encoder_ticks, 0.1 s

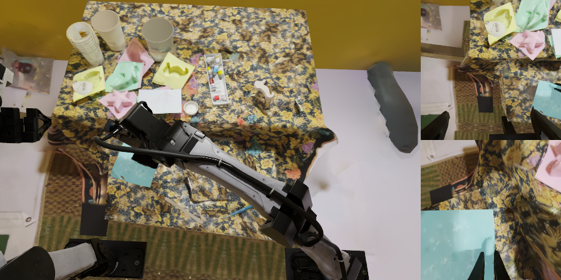R joints 60 140 138 -55 -4 -14, 293 215 147, 21 53 -82, 96 -28 6, 9. L joints 30 86 106 -86 15 27, 288 426 307, 46 -3 -89, -1 -100 2, 92. Camera 74 23 816, 35 1 -94, 4 -100 0
2727,3635,3620,1422,1999,1893,9,2389,3028,3249,1067,2221,2357,92

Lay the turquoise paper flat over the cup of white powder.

2726,3651,3660,1401,1999,1892,0,2389,3028,3249,1067,2221,2357,92
